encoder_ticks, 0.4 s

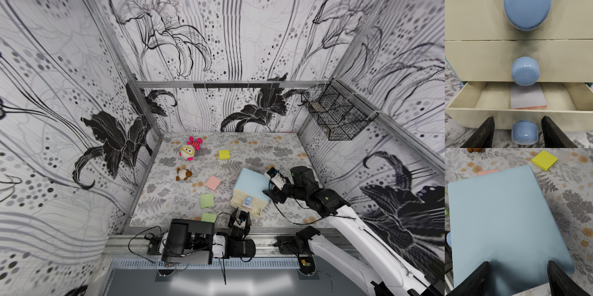R joints 23 49 44 -44 -18 -18, 212 -164 181, 46 52 -72, 74 -67 -1, 66. L joints -93 113 35 35 -65 -40, 135 -45 43, 89 -37 -27, -39 -92 -3, 55. Camera -55 59 799, 64 0 -77, -1 -100 0
2305,2610,2545,1551,1845,1842,66,985,3334,2451,2443,1313,1597,55

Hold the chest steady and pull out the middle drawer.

2309,2622,2503,1565,1843,1827,67,1072,3394,2472,2629,1402,1748,56
